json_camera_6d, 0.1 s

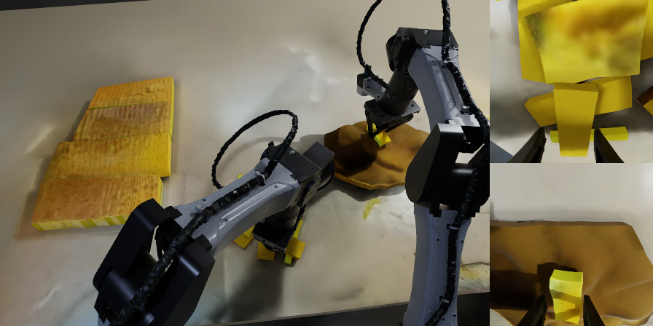R 315 -76 806, 1 52 85, 93 -32 19, 37. L 63 148 696, -1 56 83, 47 -73 50, 49. Camera 707, 0 -54 -84
{"right": {"position": [0.315, -0.076, 0.806], "rotation": [-0.377, -0.787, 0.488, 0.926, -0.324, 0.193], "gripper": 0.037}, "left": {"position": [0.063, 0.148, 0.696], "rotation": [-0.884, -0.393, 0.251, 0.466, -0.729, 0.501], "gripper": 0.049}}

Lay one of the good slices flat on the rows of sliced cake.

{"right": {"position": [0.314, -0.075, 0.806], "rotation": [-0.377, -0.783, 0.494, 0.926, -0.322, 0.197], "gripper": 0.037}, "left": {"position": [0.064, 0.147, 0.701], "rotation": [-0.888, -0.386, 0.250, 0.460, -0.745, 0.482], "gripper": 0.048}}
